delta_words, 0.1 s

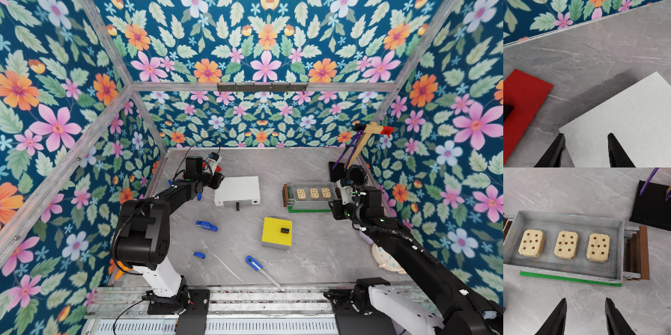R 335 663 357, -12 71 70, 99 2 14, 36. L -151 684 511, 39 63 67, 89 -5 -46, 43. Camera 804, 0 77 63, 100 0 0

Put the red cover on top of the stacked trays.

R left 6 up 2 near 4 tipaway 3 open 1 L left 20 down 15 away 13 tipaway 3 cw 6 tipright 1
